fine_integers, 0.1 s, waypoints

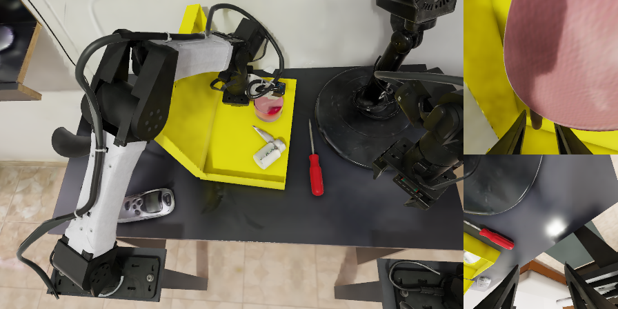R 180 -228 132, -10 11 -99, -72 -70 -1, 64. L 466 80 24, 24 -2 -97, -96 10 -24, 37. Camera -13 -2 715, 40 13 -91, 6 -99 -12
17969,-22820,13202,-28293,11982,2006,6399,46587,8044,2414,-19795,22018,-2601,3699

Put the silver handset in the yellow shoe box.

17975,-22866,13226,-28340,11982,2041,6440,46794,7811,3368,-19795,22018,-2601,3822
